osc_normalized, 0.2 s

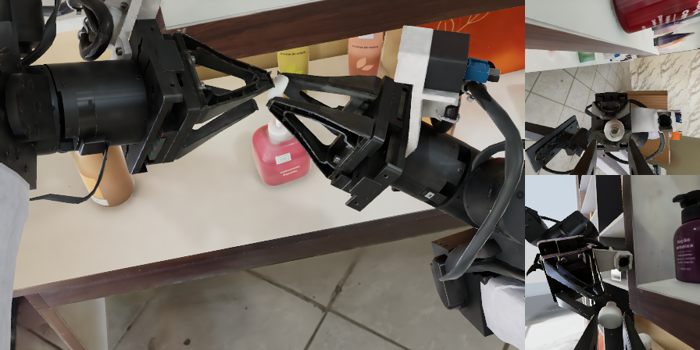R 222 -35 362, 44 78 44, 89 -46 -7, 20. L 221 -4 378, 18 -91 -38, -16 -41 90, 26. Camera -114 33 759, 56 -7 -82, -22 -97 -7

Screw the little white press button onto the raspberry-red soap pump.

[0.005, 0.000, -0.001, -0.005, 0.012, 0.009, 1.00, -0.063, 0.067, 0.023, -0.002, 0.011, -0.005, 0.40]
